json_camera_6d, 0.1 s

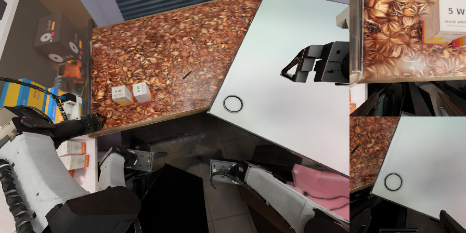R 319 -103 272, 13 -18 97, 99 11 -11, 93. L -328 19 469, 3 -20 98, 97 -24 -8, 77. Camera 567, -7 -29 -95
{"right": {"position": [0.319, -0.103, 0.272], "rotation": [0.089, -0.977, -0.195, 0.988, 0.112, -0.107], "gripper": 0.093}, "left": {"position": [-0.328, 0.019, 0.469], "rotation": [-0.250, -0.951, -0.182, 0.968, -0.240, -0.079], "gripper": 0.077}}

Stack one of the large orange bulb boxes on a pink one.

{"right": {"position": [0.319, -0.103, 0.272], "rotation": [0.089, -0.977, -0.194, 0.988, 0.112, -0.107], "gripper": 0.093}, "left": {"position": [-0.341, 0.034, 0.456], "rotation": [-0.172, -0.953, -0.250, 0.985, -0.161, -0.062], "gripper": 0.077}}
